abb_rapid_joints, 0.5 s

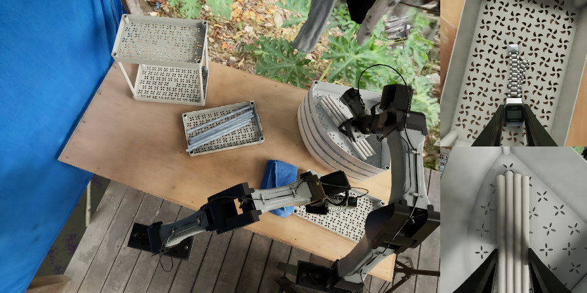R joints 0 117 113 -66 -16 -40, 469 -233 173, 33 27 -91, 67 -74 2, 46. L joints -62 137 111 -41 11 25, 235 -221 23, 1 -43 -91, -100 -3 0, 33. Camera 20 89 1021, 32 7 -94, 21 -98 1
T_ROB_R: MoveAbsJ [0.1,117.3,112.7,-65.7,-15.9,-39.7], vmax, fine, tool0;
T_ROB_R: g_MoveTo 45.8;
T_ROB_L: MoveAbsJ [-61.6,137.4,111.3,-41.0,10.7,24.5], vmax, fine, tool0;
T_ROB_L: g_MoveTo 32.8;

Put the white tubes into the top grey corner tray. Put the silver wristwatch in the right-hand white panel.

T_ROB_R: MoveAbsJ [0.0,117.3,112.5,-65.7,-16.3,-39.7], vmax, fine, tool0;
T_ROB_R: g_MoveTo 41.0;
T_ROB_L: MoveAbsJ [-61.6,137.2,110.7,-40.7,10.5,24.5], vmax, fine, tool0;
T_ROB_L: g_MoveTo 25.3;
